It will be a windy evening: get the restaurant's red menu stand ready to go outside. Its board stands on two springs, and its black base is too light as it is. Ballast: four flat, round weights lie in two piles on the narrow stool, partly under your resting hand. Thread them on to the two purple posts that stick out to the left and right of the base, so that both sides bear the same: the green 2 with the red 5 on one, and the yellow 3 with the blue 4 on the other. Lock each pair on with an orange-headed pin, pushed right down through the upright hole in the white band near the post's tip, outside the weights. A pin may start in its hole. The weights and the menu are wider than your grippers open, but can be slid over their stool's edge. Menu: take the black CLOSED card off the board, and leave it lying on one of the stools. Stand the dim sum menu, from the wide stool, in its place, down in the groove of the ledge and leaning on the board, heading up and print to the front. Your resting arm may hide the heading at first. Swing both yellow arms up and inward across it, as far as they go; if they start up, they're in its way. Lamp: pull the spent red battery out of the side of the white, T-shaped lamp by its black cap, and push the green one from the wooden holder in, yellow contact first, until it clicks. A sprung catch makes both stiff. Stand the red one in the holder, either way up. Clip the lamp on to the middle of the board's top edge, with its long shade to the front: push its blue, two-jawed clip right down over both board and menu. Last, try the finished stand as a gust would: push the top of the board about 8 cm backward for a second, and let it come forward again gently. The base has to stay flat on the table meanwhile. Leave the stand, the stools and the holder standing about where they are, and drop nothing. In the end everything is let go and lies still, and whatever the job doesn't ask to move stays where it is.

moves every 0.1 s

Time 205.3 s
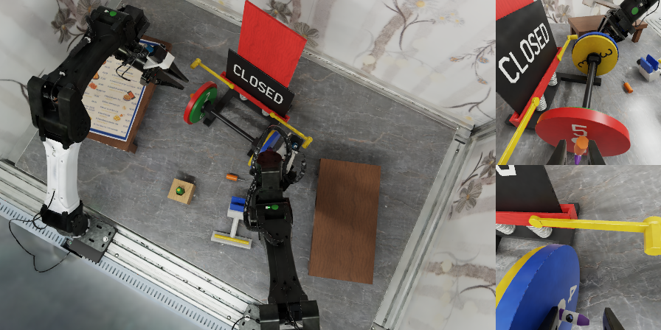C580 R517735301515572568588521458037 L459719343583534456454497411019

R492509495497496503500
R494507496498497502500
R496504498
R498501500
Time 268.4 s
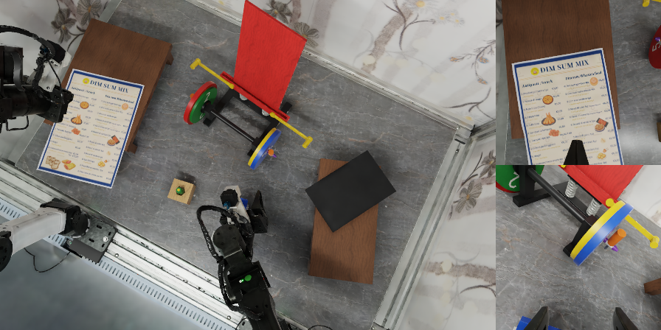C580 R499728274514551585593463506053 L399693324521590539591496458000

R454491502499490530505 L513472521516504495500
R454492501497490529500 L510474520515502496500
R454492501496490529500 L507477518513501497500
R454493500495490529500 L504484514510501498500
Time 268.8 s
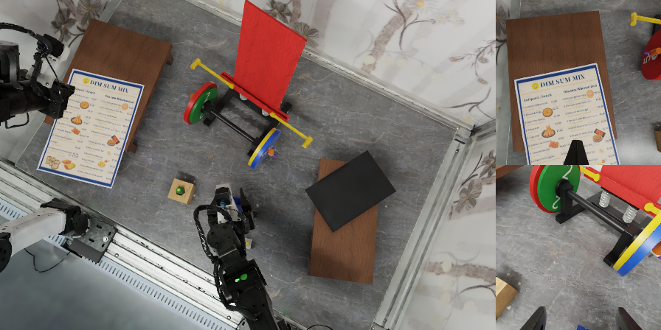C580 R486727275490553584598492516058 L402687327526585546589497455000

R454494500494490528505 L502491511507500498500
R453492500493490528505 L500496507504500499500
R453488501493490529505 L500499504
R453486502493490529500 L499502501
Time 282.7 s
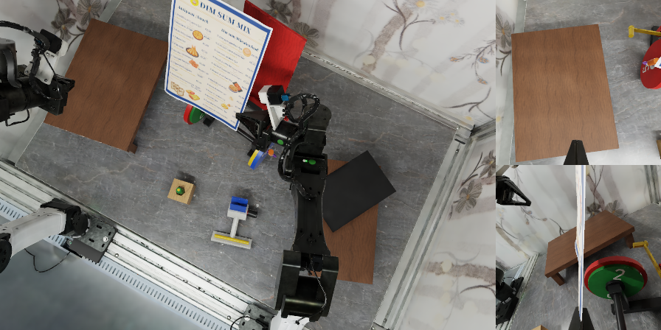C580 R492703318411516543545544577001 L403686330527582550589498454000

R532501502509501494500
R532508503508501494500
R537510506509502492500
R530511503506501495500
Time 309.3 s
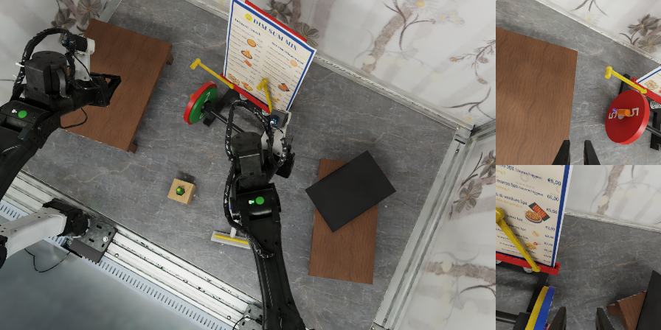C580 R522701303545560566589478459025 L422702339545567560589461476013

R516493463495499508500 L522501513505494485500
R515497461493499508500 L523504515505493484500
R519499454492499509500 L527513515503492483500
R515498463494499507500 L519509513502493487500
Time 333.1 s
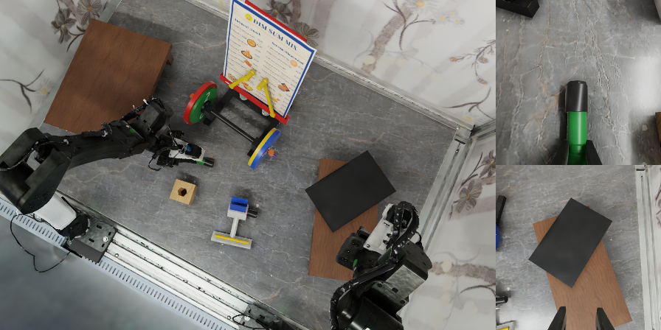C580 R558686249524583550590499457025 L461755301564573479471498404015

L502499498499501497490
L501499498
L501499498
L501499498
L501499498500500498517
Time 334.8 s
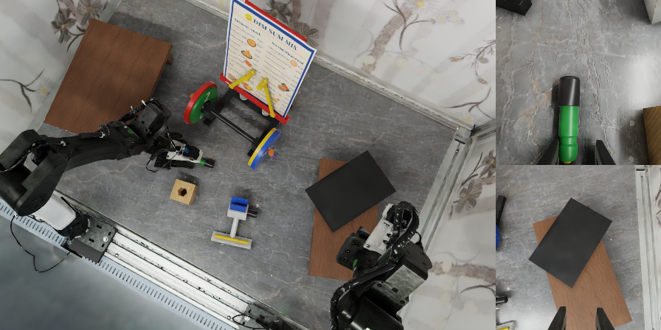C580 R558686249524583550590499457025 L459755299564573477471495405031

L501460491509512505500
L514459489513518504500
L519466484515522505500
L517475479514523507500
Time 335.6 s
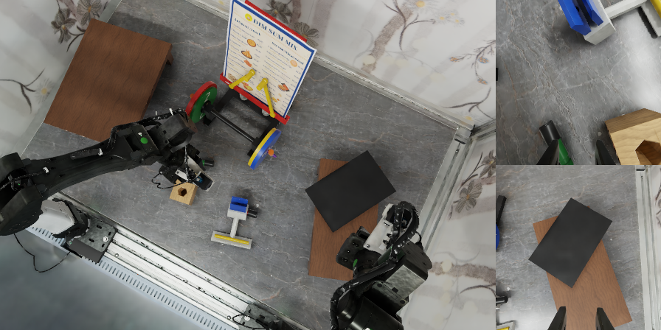C580 R558686249524583550590499457025 L467739287542588477437510423031

L515483482515522507500
L514487481515522508500
L512490480514522509500
L512491480514521509500
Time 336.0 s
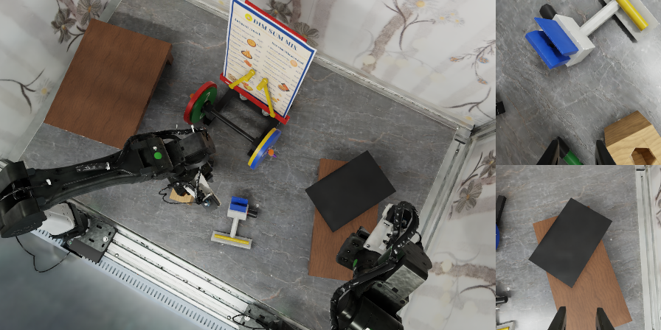C580 R558686249524583550590499457025 L472734280530594482420515441031

L512491481515521509500
L512492481515521508500
L512493481515521508500
L512495481515521509500
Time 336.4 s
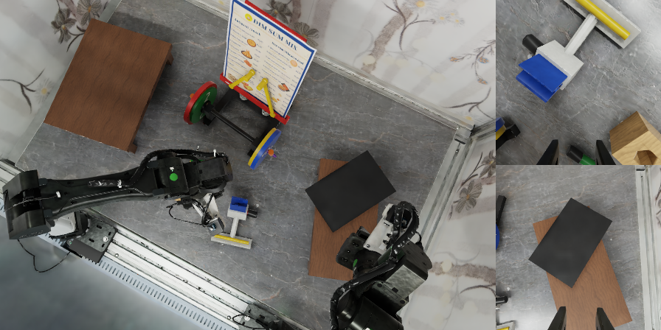C580 R558686249524583550590499457025 L476732273522597490410516459031

L512497481515521509500
L512499481516521509500
L511501481516521509500
L511503482516521509500
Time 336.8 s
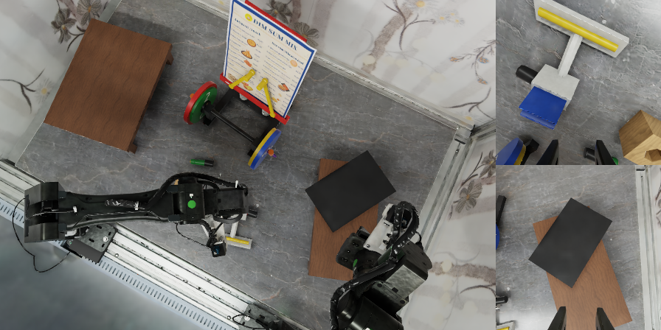C580 R558686249524583550590499457025 L480732266513599502403513481031

L512504482515521509500
L514505481515521508500
L516506479514521507500
L516510480512519506500
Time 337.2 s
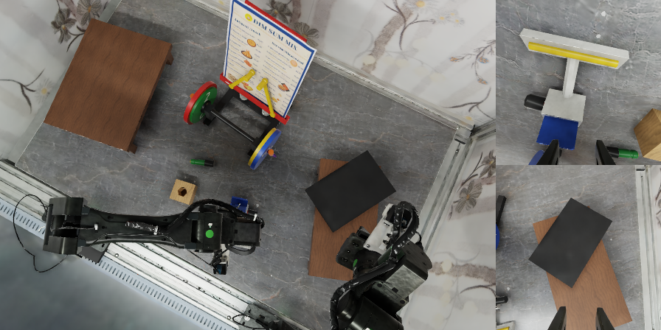C580 R558686249524583550590499457025 L485734258507599514400507503031

L513513483510516505500
L511514488508513505500
L508509493506509503500
L507508497503506502500
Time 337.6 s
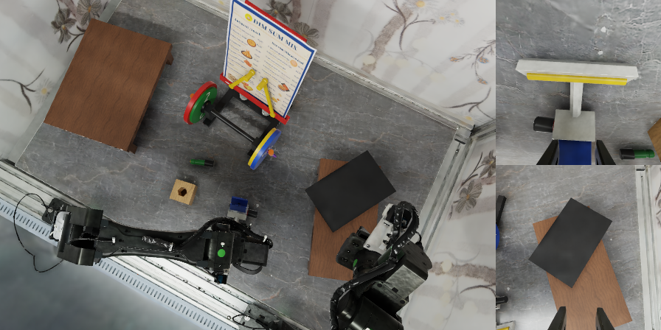C580 R558686249524583550590499457025 L488739253504597522401501517031

L505508500502504501500
L505510501501503501500
L504512501501503501500
L503514501500503502500
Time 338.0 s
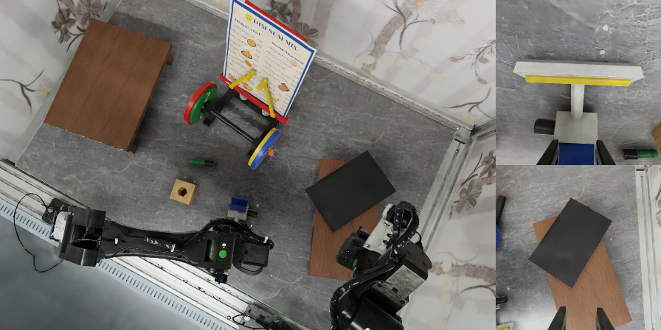C580 R558686249524583550590499457025 L489740253505597524402500518031

L502515501500503502500
L503515501500503502500
L503512500
L503509500
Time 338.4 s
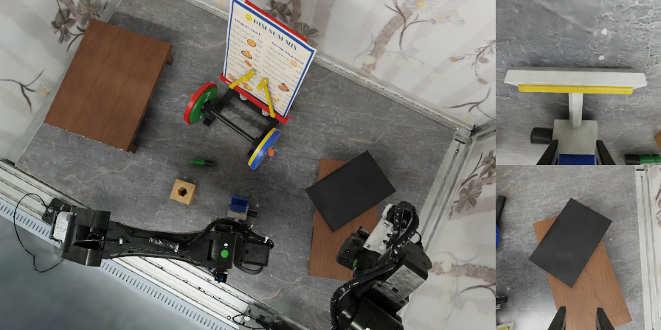C580 R558686249524583550590499457025 L489743253504597524402499520031

L503507500
L502506500
L502506500
L502505500
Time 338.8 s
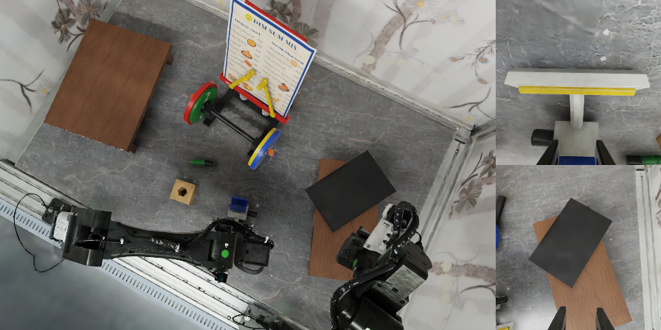C580 R558686249524583550590499457025 L489744253504597524402499520031

L502504500
L502502500
L503499500
L503497500
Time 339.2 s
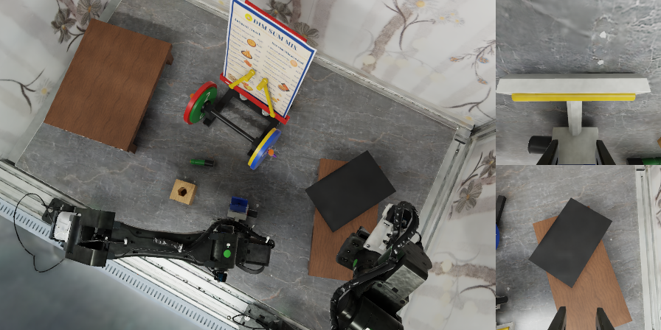C580 R558686249524583550590499457025 L489745253502597524402497522031

L503497500
L502498501
L501498501
L501499501
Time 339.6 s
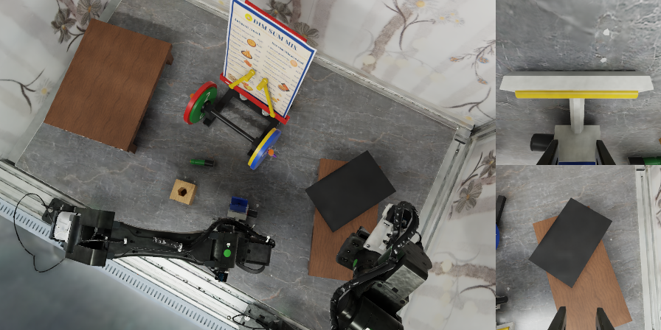C580 R558686249524583550590499457025 L489745254503597524402498521031

hold
hold
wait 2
L501507501
L502514502500500499500
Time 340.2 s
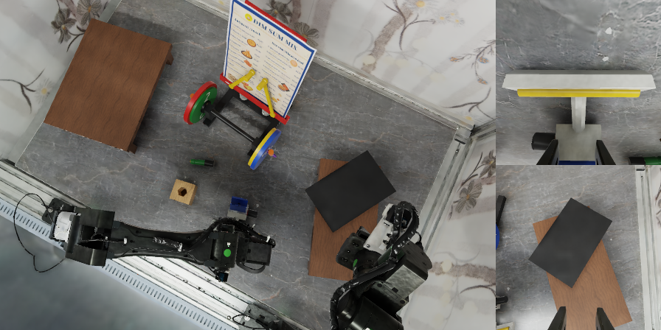C580 R558686249524583550590499457025 L489745254504597524402498521031

L502515503
L499518504500499500494
L497519504500500501494
L497519503
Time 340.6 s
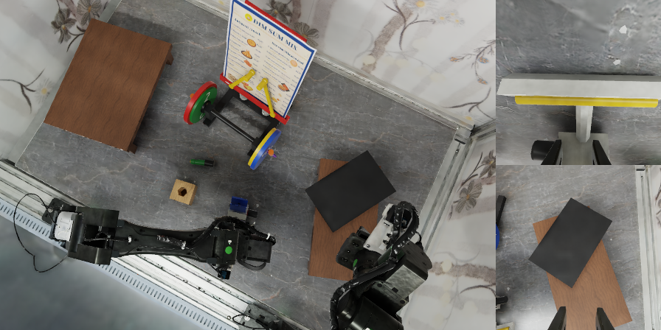C580 R558686249524583550590499457025 L491748255505597524402500521026

L496517503
L497513502
L496513502
L496513502
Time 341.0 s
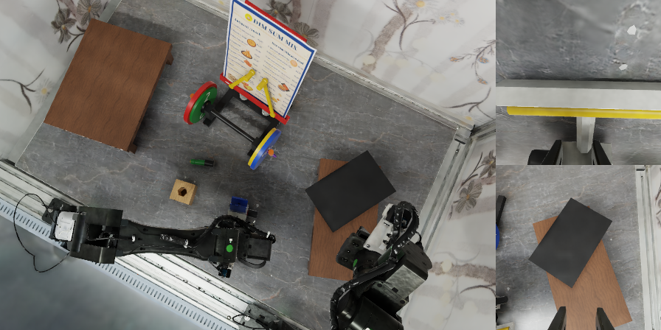C580 R558686249524583550590499457025 L491751255506597524402501521026

L494516503
L494515502
L495512502
L496509501
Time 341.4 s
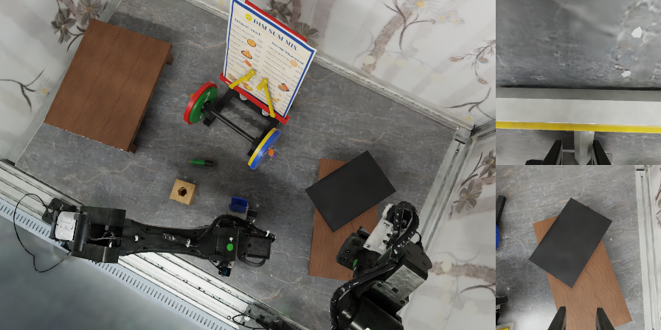C580 R558686249524583550590499457025 L491753256506597524402501521026

L495507501
L495506501
L495506501
L495506501
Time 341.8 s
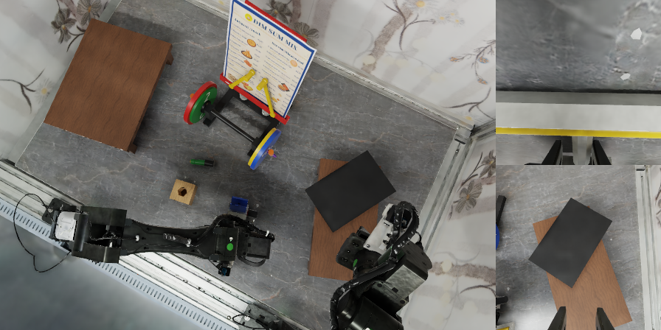C580 R558686249524583550590499457025 L490754256505597524402500521026

L496504501500499501473
L498502500500499501474
L499501500500499500486
L499501500500499500486
L499501500500500500486
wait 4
L495489498499497502490
L490477496497495504490
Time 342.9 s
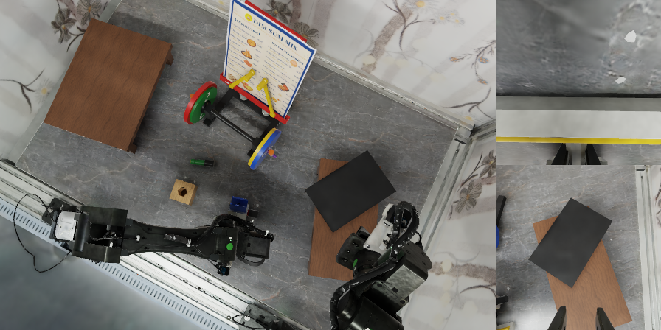C580 R558686249524583550590499457025 L489755256503597524402498521014

L489469498493488503490
L493463501490483501490
L494465504488478499490
L494466505487476499490
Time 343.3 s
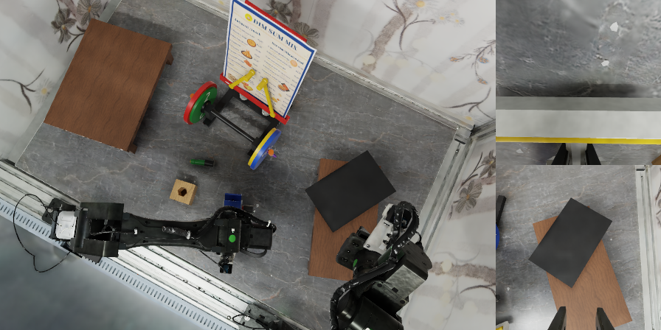C580 R558686249524583550590499457025 L486751258496599516400495505014

L492468503486476499490
L492466500486476498490
L493465499486475498490
L494463499486475497490
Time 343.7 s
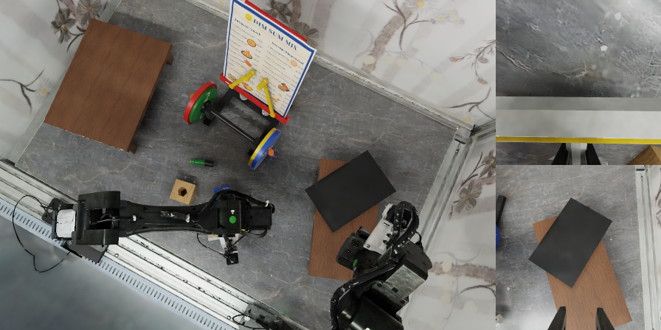C580 R558686249524583550590499457025 L483750260490599504402491484014

L495462499486475497490
L496462500486475497490
L496462500486475497490
L496462499486475498490
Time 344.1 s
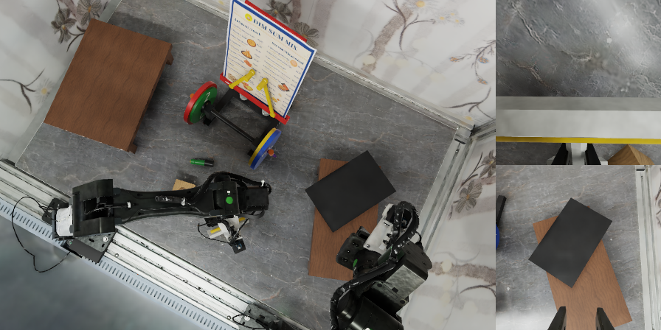C580 R558686249524583550590499457025 L480746264489599489410485459014

L496462499485475498490
L496462498485475498490
L496462499486474498490
L495462499486474498490
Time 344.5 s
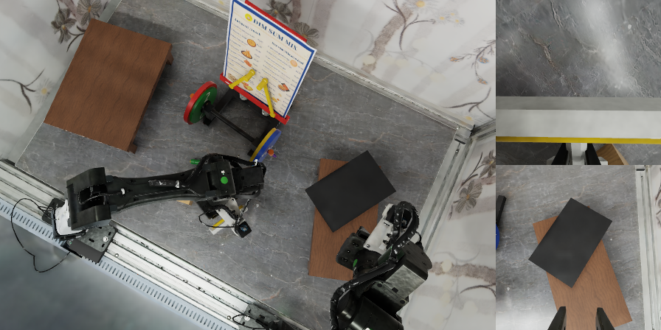C580 R558686249524583550590499457025 L478743266491597476422478442014

L494463498486475499490
L493465498485475500490
L491467497485475502490
L491468497484475502490
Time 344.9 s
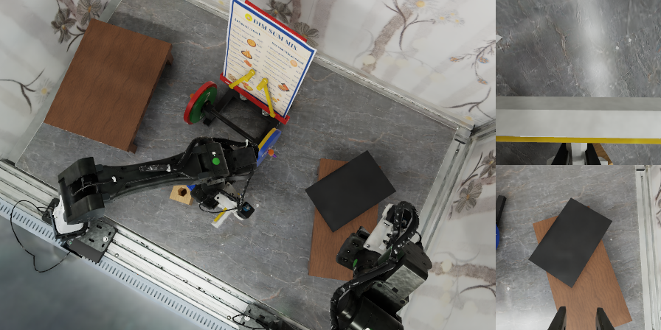C580 R558686249524583550590499457025 L476739270497593463442468425014

L491467497484475502490
L492465498484476502490
L493465498485476502490
L493465498485476502490
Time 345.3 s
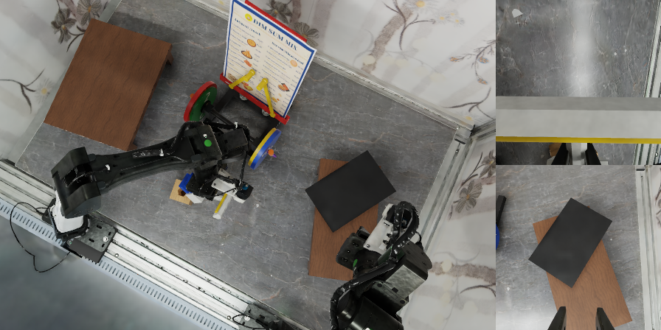C580 R558686249524583550590499457025 L474736272501588453461458418014

L492465498484476502490
L492464498484476503490
L493465499484475503490
L494465499484476503490
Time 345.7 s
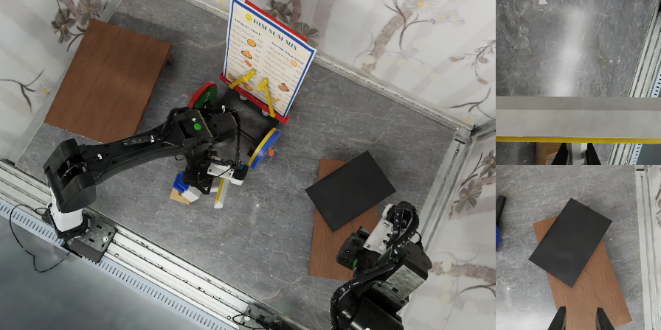C580 R558686249524583550590499457025 L471733276510582444487445417014

L493465499484476503490
L494464499483476503490
L493464500483476504490
L494464500483476504490
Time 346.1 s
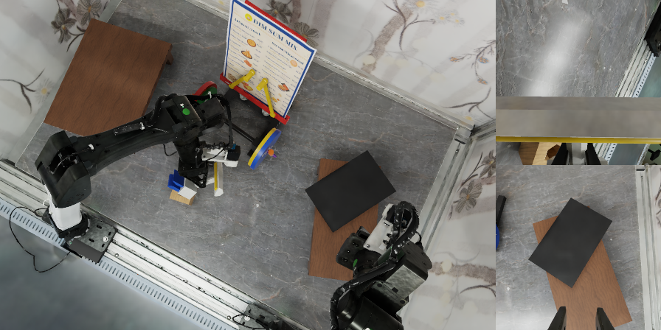C580 R558686249524583550590499457025 L469730280519576437511435425014

L494464500483477504490
L494464500483477504490
L494463501483477504490
L494463502482476504490
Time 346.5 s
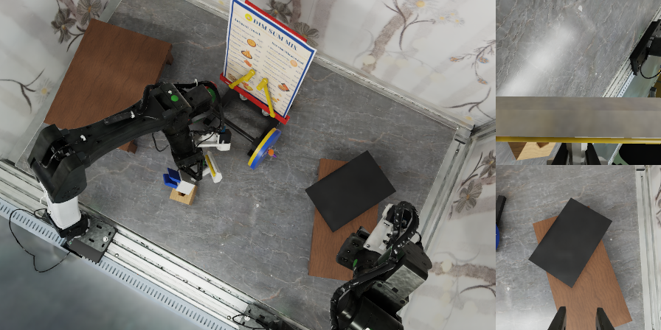C580 R558686249524583550590499457025 L467727283527570434530429436014

L494463503482476504490
L494464503482477504490
L495464504482477504490
L495464504482477504490
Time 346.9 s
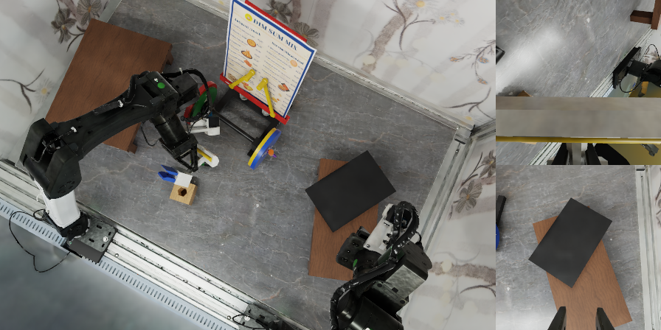C580 R558686249524583550590499457025 L464724288538563432550424458014

R501499500501502500500 L495464504481477504490
R502498500502504501500 L494463505481477503490
R493497507504505502500 L494463506481477503490
R483496513507506504500 L494463507481477503490
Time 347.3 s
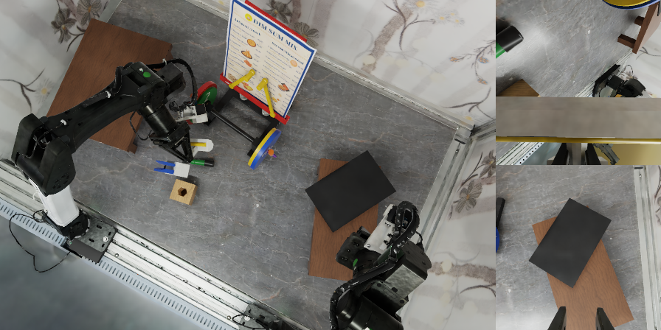C580 R558686249525583550589500455025 L462721293548557433562424479014

R471496519509504505500 L495464506482479502490
R465495521511503505500 L496465505483481502490
R466493520511503505500 L497466503485484501490
R467492521511504505500 L497467502486484500490
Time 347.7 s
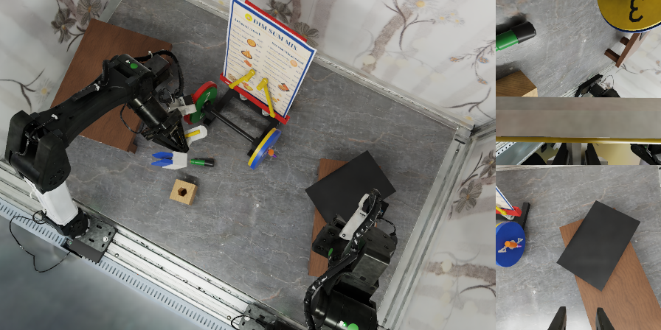C580 R547686255520581555590508457025 L459718298557552436569427502014

R467492522512504505500 L497467503486484500490
R466493523512504505500 L496467504486484499490
R466492523512504506500 L497467507487484499490
R467490524512504506500 L497468507487484499490
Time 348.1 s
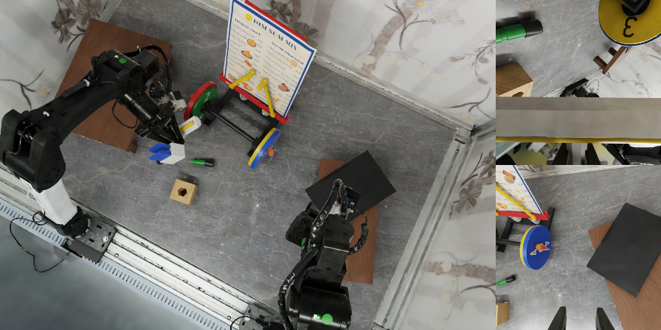C580 R532686262514577562590517459025 L457716302564548441571433523014

R466490524513504506500 L497468506487485499490
R479493517510504504500 L499469502490489497490
R479494518509504504505 L499470503490489497490
R476492520510504505505 L498469504489487497490
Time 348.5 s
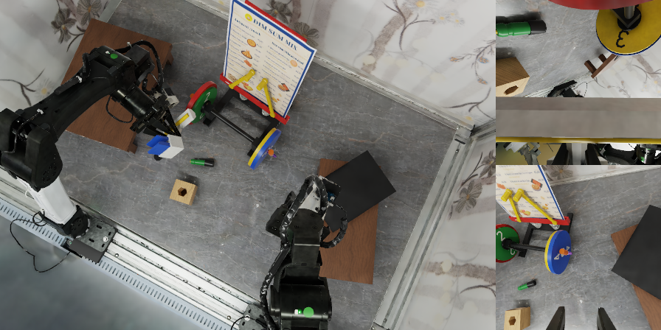C580 R522685267510572568589524461028 L455714305569546444570439536014

R466493524511502506500 L496468506488485497490
R476496519508502505500 L498470503491489496490
R477497520508503505500 L499470505491489496490
R474495521509503505500 L499470506491488496490
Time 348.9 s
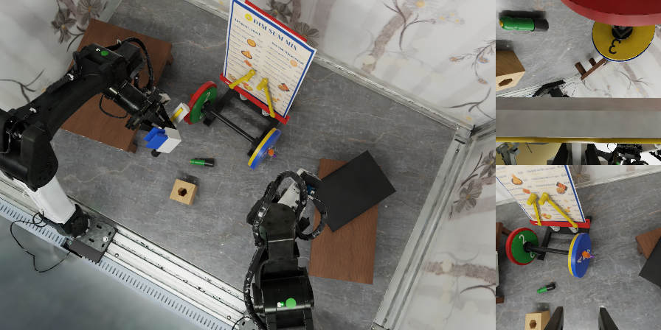C580 R514684272506569572588530464030 L453712308573543448567444548014

R464495524510501505500 L496469509489486497490
R475496520508502504500 L498470506492489496490
R477495520508503505500 L498470506492489496490
R474494521509503505500 L498469507491488496490
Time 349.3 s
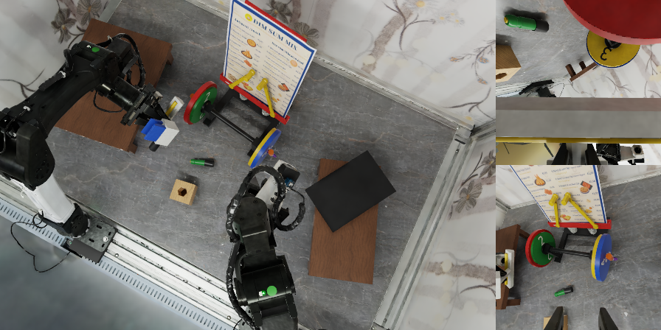C580 R503684277502565576587536467030 L451711312577542452563451560014

R464494524510501506500 L496468510490486496490
R460494526510501507500 L494468511488485497490
R461492526511502507500 L494469511488485497490
R462490526512502507500 L495469510488485497490
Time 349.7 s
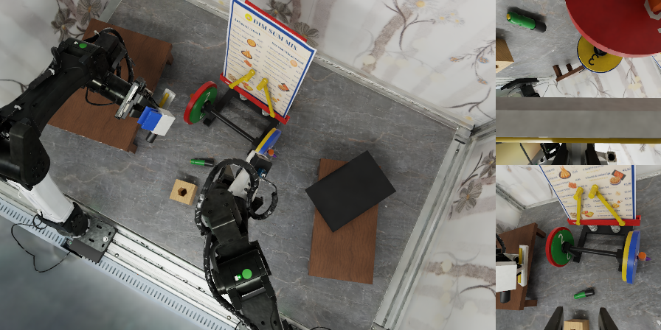C580 R489687284497560580586542472030 L448709317583540460554461574014

R462486527513502508500 L495468511488485496490
R462483527513502508500 L495468511488485496490
R461481528513502509500 L495468512488485496490
R459480527514501509506 L494468512488485496490
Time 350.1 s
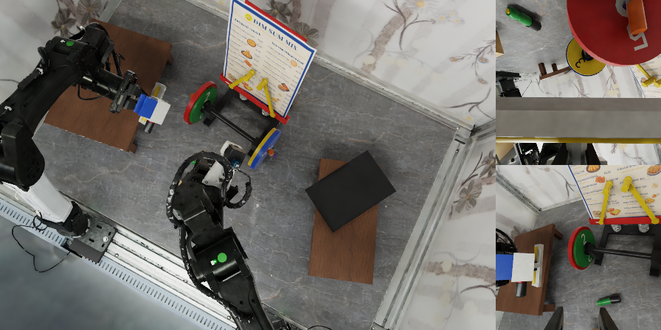C580 R477688289493555583585547476030 L445708322586539468545471584014

R459480527514501509506 L494468512488486496490
R460481526513502509500 L494468511488486496490
R460481526513502509500 L494468511488486496490
R460482526513502509500 L494467511489487496490
